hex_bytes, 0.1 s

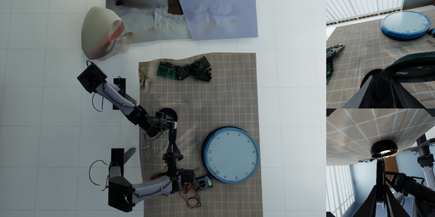R 49 882 -119, -1 46 89, -98 -20 9, 18. L 43 890 -4, 81 58 -2, -11 11 -99, 39. Camera 1027, 0 100 8, 100 0 0

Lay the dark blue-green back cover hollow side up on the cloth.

800800800800800800FFF8008008007F48087FF96F
